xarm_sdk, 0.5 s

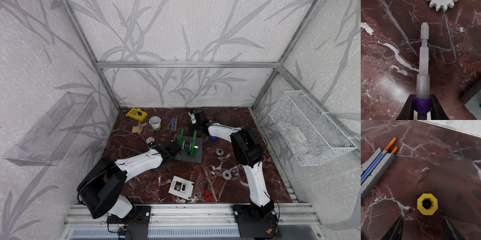R 527 -31 42, 63 31 -71, 41 -91 -3, 52. L 255 185 51, 36 29 -89, 60 -80 -2, 22. Camera -51 61 800, 64 -1 -77, -1 -100 0
right.set_servo_cartesian([527.0, -30.9, 42.1, -177.4, -44.5, 22.4])
right.set_gripper_position(474)
left.set_servo_cartesian([255.2, 184.7, 51.0, -178.8, -27.7, 36.6])
left.set_gripper_position(197)

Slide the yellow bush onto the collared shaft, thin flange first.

right.set_servo_cartesian([527.8, -35.1, 52.9, -179.5, -45.5, 24.0])
right.set_gripper_position(477)
left.set_servo_cartesian([257.0, 183.5, 54.1, -179.1, -28.0, 36.8])
left.set_gripper_position(104)
